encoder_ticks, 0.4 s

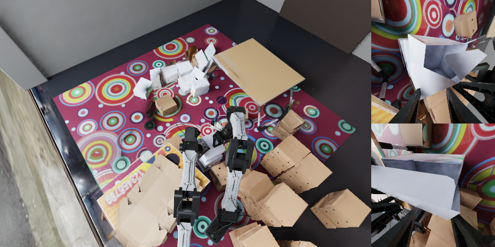R joints -54 135 117 -91 -17 -41, 265 -425 260, 6 42 -90, -26 -87 -42, 66. L joints -51 143 129 -55 29 -43, 296 -340 267, -17 -55 -82, -17 -80 58, 49. Camera 85 36 1260, 35 -37 -86, -72 -69 0
1431,3583,3383,1011,1856,1582,66,1472,3670,3512,1425,2378,1561,49

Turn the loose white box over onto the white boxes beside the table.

1446,3628,3386,1020,1867,1605,65,1477,3739,3580,1390,2426,1552,48
